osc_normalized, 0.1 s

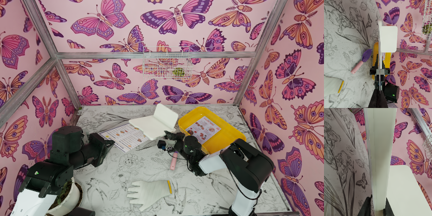R 375 -28 157, 80 58 -12, 38 -35 86, 12. L 226 191 310, 69 -50 -52, 38 -36 85, 0. Camera -130 25 852, 70 -4 -71, -4 -100 2

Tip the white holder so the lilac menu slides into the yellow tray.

[0.000, 0.000, 0.000, 0.000, 0.000, 0.000, 1.00, 0.051, -0.010, -0.023, -0.008, 0.017, -0.029, 1.00]
